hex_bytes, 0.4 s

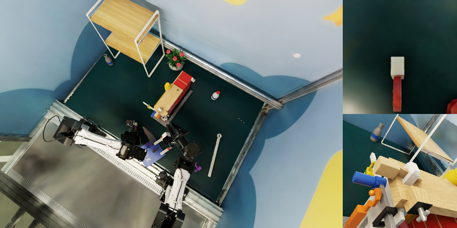R -4 808 114, -56 13 82, 66 -53 53, 19. L -216 946 91, 3 82 58, 100 -1 -4, 30. Camera 1007, 1 98 21, 100 -1 0

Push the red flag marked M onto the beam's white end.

800800800800800800CC48157D48B18348117FAAF0
